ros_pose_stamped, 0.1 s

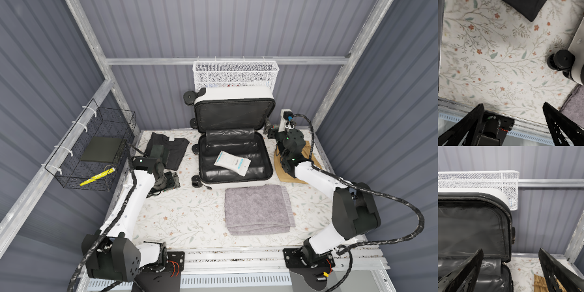R 499 -204 320, 99 5 9, 5 -100 -1, 85. L 242 292 166, 19 7 -98, 33 -94 0, 92. Camera -120 72 882, 64 -2 -77, -3 -100 1
right_pose: {position: {x: 0.4986, y: -0.2035, z: 0.3204}, orientation: {x: -0.673, y: -0.016, z: -0.739, w: 0.022}}
right_gripper: {position: 0.0854}
left_pose: {position: {x: 0.2420, y: 0.2915, z: 0.1659}, orientation: {x: -0.981, y: -0.166, z: -0.100, w: 0.018}}
left_gripper: {position: 0.0923}

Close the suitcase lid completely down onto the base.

right_pose: {position: {x: 0.5261, y: -0.1998, z: 0.3218}, orientation: {x: -0.670, y: -0.022, z: -0.742, w: 0.023}}
right_gripper: {position: 0.0687}
left_pose: {position: {x: 0.2420, y: 0.2915, z: 0.1659}, orientation: {x: -0.981, y: -0.167, z: -0.100, w: 0.018}}
left_gripper: {position: 0.0932}
